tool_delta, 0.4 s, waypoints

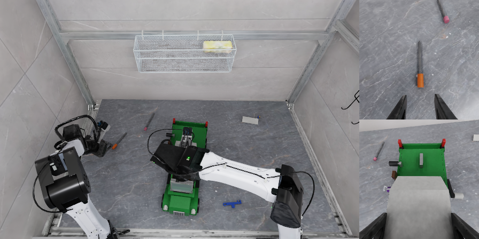R 17 695 400, 6 69 72, 99 4 -11, 83. L -341 827 526, 31 74 59, 88 1 -47, 39. Camera 899, 0 78 63, 100 0 0

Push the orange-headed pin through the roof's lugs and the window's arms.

R492500493495502498459 L500500500500500500501
